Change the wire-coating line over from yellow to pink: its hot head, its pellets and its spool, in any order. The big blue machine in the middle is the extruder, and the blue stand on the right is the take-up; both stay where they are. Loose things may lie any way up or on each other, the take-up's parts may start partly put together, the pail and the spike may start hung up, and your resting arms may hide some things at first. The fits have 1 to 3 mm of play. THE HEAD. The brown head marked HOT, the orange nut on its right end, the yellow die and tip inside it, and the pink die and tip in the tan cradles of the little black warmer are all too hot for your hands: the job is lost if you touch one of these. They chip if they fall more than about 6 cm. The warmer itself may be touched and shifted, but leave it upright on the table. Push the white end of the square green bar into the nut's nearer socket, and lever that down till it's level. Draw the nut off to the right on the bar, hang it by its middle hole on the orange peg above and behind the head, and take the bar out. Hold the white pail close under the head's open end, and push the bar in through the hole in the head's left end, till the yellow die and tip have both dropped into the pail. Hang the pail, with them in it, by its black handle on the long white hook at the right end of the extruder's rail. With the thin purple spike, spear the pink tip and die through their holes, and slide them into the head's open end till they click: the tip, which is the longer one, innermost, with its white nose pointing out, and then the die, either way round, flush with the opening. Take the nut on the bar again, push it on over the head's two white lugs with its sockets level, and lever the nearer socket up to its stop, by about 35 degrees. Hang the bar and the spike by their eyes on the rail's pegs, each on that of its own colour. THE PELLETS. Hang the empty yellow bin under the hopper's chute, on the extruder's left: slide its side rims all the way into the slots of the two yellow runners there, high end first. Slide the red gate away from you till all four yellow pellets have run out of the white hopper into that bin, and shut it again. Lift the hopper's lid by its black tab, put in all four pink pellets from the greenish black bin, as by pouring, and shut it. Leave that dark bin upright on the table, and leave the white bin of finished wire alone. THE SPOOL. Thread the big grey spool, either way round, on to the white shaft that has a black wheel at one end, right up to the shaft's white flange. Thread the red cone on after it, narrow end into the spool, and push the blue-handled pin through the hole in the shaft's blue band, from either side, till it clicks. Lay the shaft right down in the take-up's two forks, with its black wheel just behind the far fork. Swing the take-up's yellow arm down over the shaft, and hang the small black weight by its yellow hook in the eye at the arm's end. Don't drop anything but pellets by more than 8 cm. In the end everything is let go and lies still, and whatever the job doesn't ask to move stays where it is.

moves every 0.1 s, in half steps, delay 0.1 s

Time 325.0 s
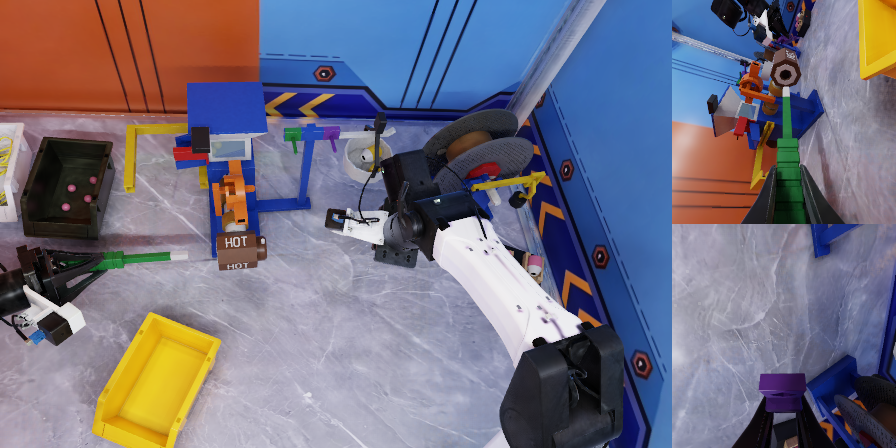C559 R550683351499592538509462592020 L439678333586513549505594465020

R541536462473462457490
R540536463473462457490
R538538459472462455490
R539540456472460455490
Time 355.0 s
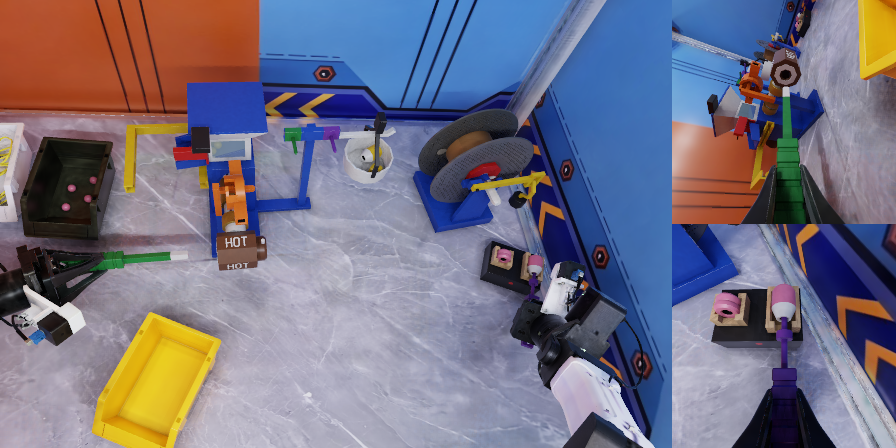C559 R618696328521572566595502468020 L439678333586513549505594465020

hold
R500468500510498499490
R500438497520498496490
R483424493522486494490
R467420492520472493490
R447440491515458495490
R435454493509450498490
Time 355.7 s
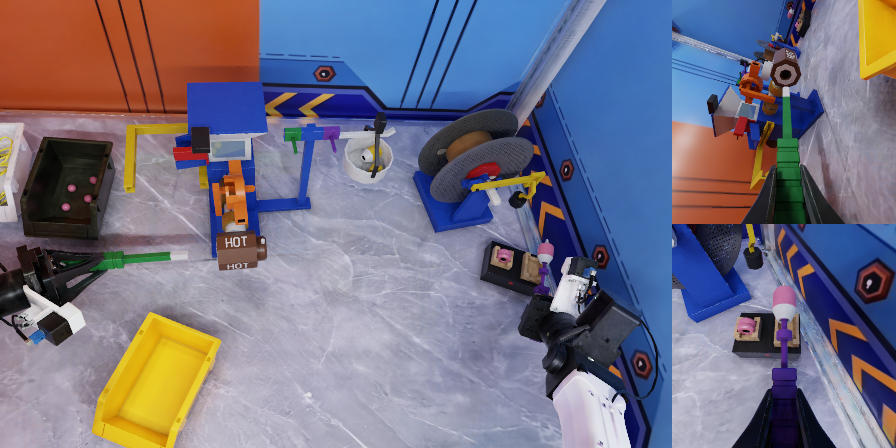C559 R616684327519563575597500475020 L439678333586513549505594465020

R421462497507444496490
R412462502507440496490
R408466503506438498490
R408470503505438496490
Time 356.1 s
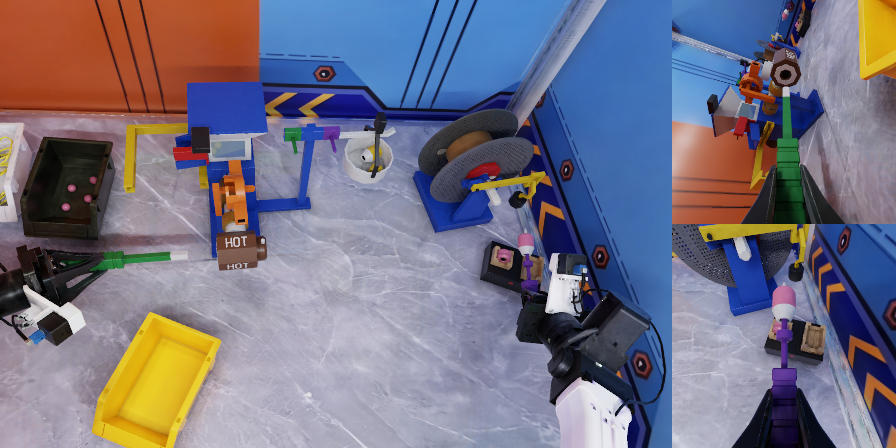C559 R607679328502561579600498499020 L439678333586513549505594465020

R409480502502440499490
R409490499500442500490
R409500499498442501490
R409506499494442502490
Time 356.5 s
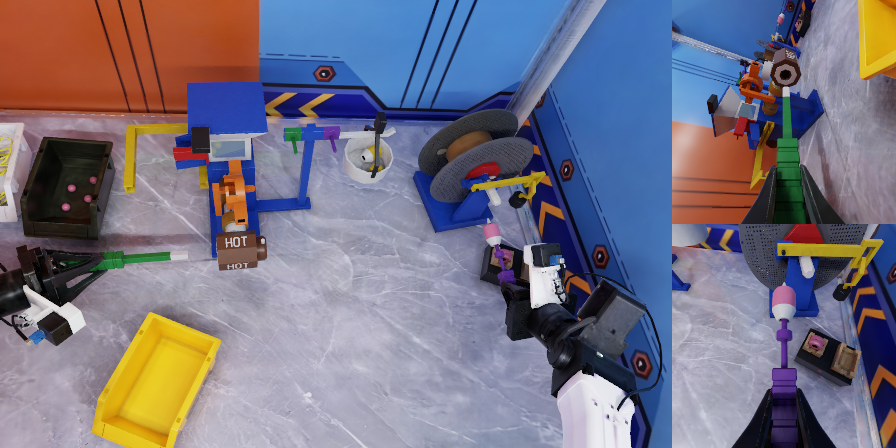C559 R596676330484561578597495525020 L439678333586513549505594465020

R412504499494442502490
R414496498497444503490
R414492498500444503490
R412492497500444503490
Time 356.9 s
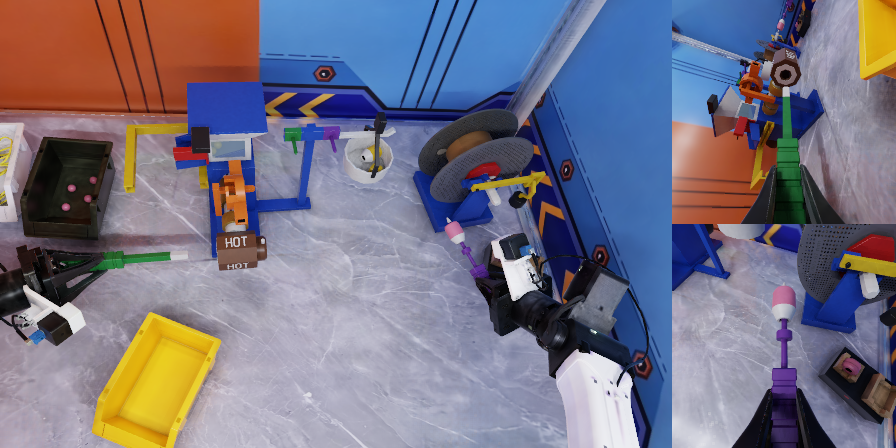C559 R585676332467563570587493548020 L439678333586513549505594465020

R414494498498444504490
R415496497495444504490
R417498495494444505490
R417500493494444505490
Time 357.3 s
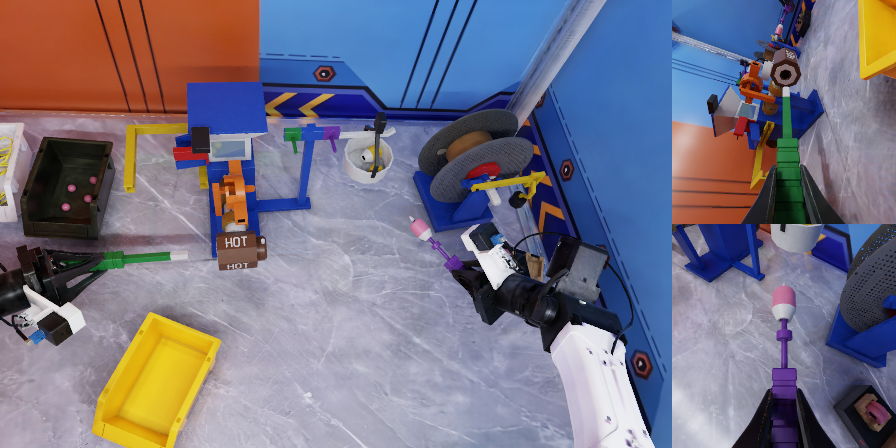C559 R575676336452565559572490568020 L439678333586513549505594465020

R417502490492444507490
R416502488491446508490
R417500487489446509490
R417500487489446509490
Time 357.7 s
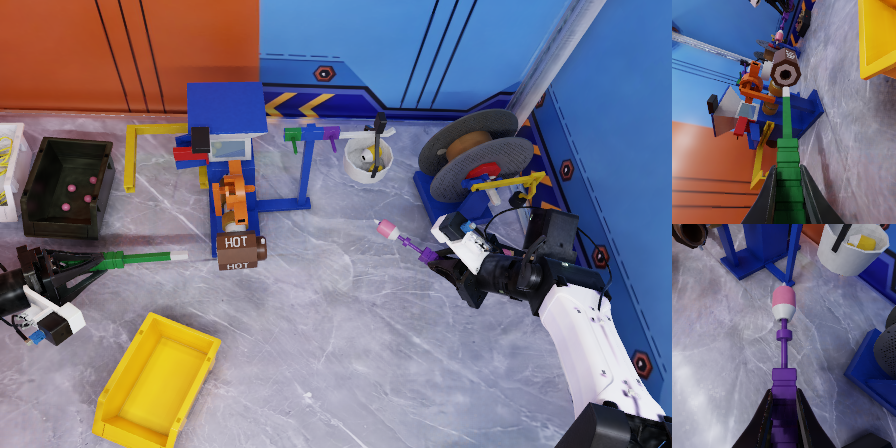C559 R564676339441567545552489584020 L439678333586513549505594465020

R420500484488446510490
R422500483488446510490
R423500482485446510490
R425498480484446512490
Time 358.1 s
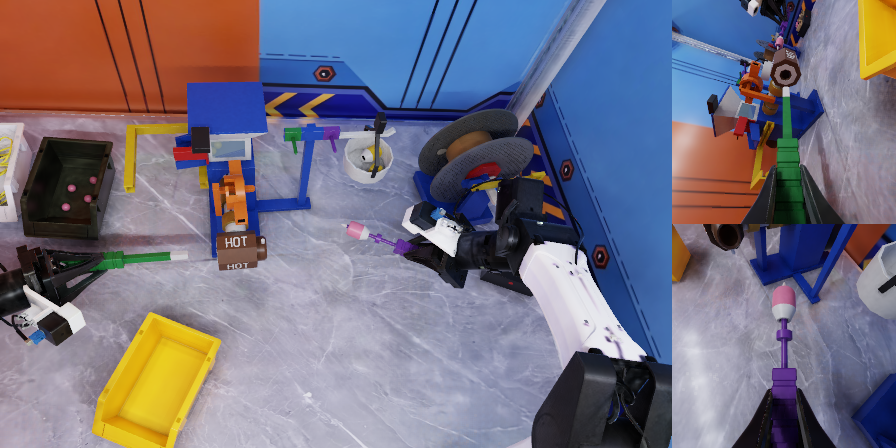C559 R554676344434569529529488595020 L439678333586513549505594465020

R428498481481448511490
R431500478476448512490
R434500478474450512490
R435500477474450512490
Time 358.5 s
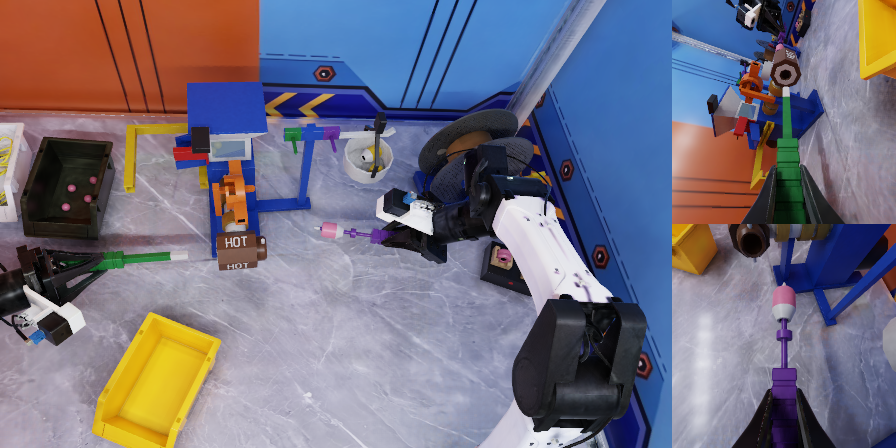C559 R545677350431571511504489599020 L439678333586513549505594465020

R437500467472462511490
R442496455472472511490
R451494447472482511490
R467492452472490511490
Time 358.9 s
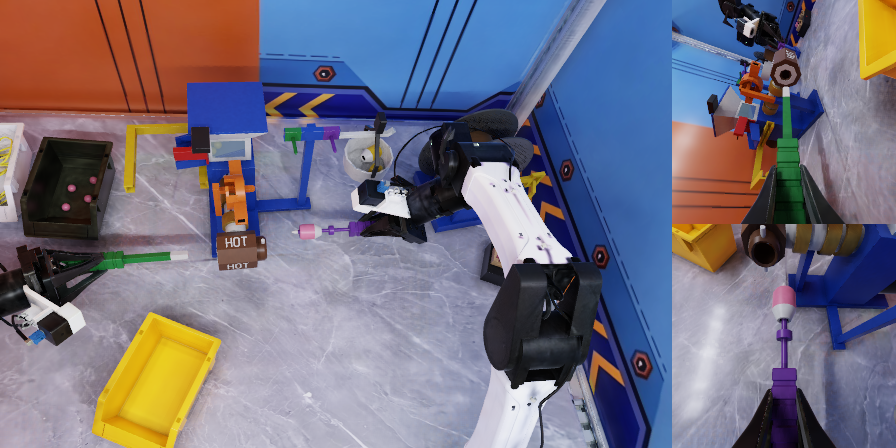C559 R537678352431572498487490599020 L439678333586513549505594465020

R473494457475496511490
R475496458477498510490
R472498458477498510490
R470498460477500510490
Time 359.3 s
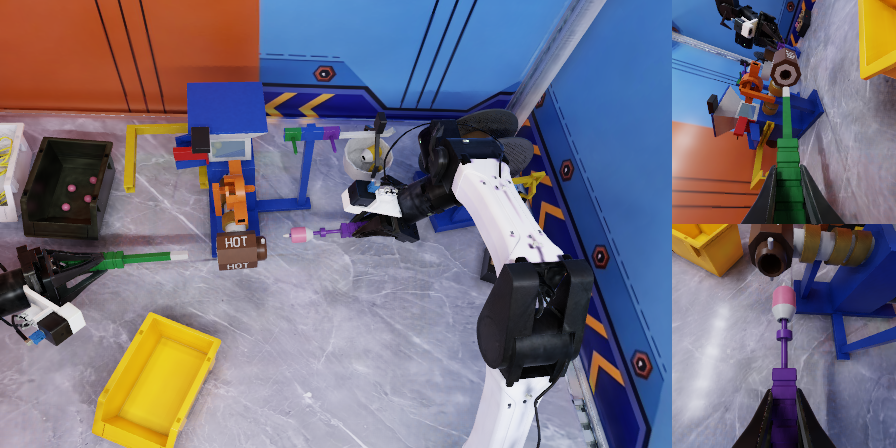C559 R534677352431572496485491598020 L439678333586513549505594465020

R472498461478500508490
R476498463478502508490
R480498462478502508490
R487498461478502508490
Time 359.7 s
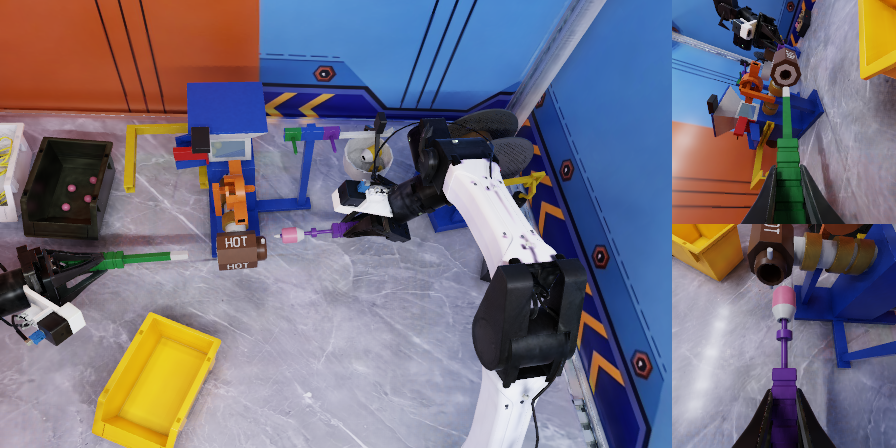C559 R530677352431572496485491598020 L439678333586513549505594465020

R492498460478502508490
R495500457478500508490
R495500457478500508490
R495498457478500508490
